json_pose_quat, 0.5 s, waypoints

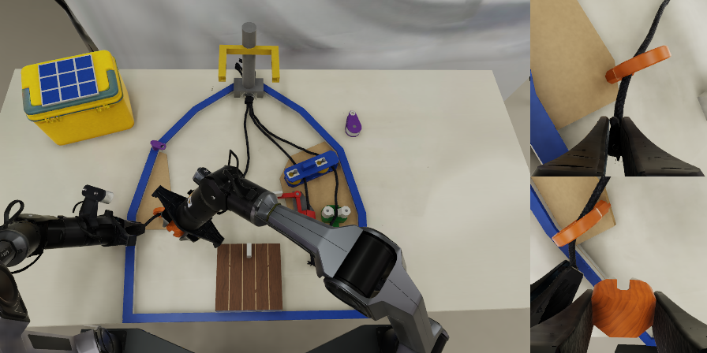R 239 161 110, -6 49 -87, -56 -74 -38, 37. L 253 255 63, 27 -62 -73, -41 -76 50, 7. Camera 9 14 857, 42 -5 -90, -2 -100 5
{"right": {"position": [0.239, 0.161, 0.110], "rotation": [0.236, -0.927, 0.275, 0.101], "gripper": 0.037}, "left": {"position": [0.253, 0.255, 0.063], "rotation": [0.305, 0.918, -0.157, 0.201], "gripper": 0.007}}

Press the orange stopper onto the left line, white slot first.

{"right": {"position": [0.233, 0.178, 0.140], "rotation": [0.280, -0.907, 0.293, 0.119], "gripper": 0.027}, "left": {"gripper": 0.000}}
